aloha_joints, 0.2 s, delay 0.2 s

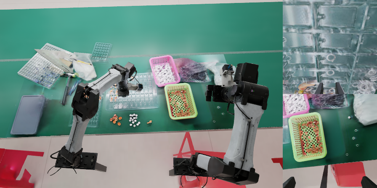R joints -13 77 98 -85 -6 -11, 275 -355 321, 46 0 -89, -1 -100 -1, 95. L joints -28 135 111 -67 0 53, 396 95 35, -1 2 -100, -99 -14 1, 19. Camera -85 -42 976, 46 3 -89, 6 -100 0
[-0.497, 2.357, 1.937, -1.170, -0.006, 0.926, 0.20, -0.220, 1.351, 1.717, -1.477, -0.096, -0.185, 1.00]

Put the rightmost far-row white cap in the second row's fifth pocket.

[-0.520, 2.318, 1.953, -1.227, -0.007, 0.878, 0.21, -0.220, 1.351, 1.717, -1.477, -0.096, -0.185, 1.00]
